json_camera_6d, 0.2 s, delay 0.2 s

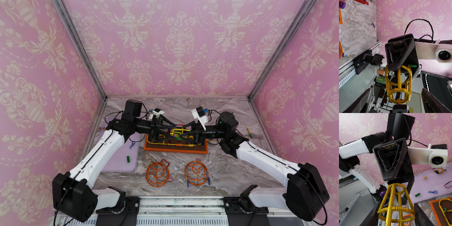R 53 84 654, -100 3 0, -1 -44 90, 48. L 5 79 651, 97 20 10, 22 -70 -68, 71. Camera 882, 0 -63 -78
{"right": {"position": [0.053, 0.084, 0.654], "rotation": [-0.027, -0.900, -0.435, -0.012, -0.435, 0.900], "gripper": 0.048}, "left": {"position": [0.005, 0.079, 0.651], "rotation": [0.066, -0.682, 0.728, 0.216, -0.703, -0.678], "gripper": 0.071}}

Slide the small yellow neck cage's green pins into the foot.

{"right": {"position": [0.053, 0.084, 0.654], "rotation": [-0.027, -0.900, -0.435, -0.012, -0.435, 0.900], "gripper": 0.005}, "left": {"position": [0.007, 0.078, 0.648], "rotation": [0.082, -0.684, 0.725, 0.213, -0.699, -0.683], "gripper": 0.071}}
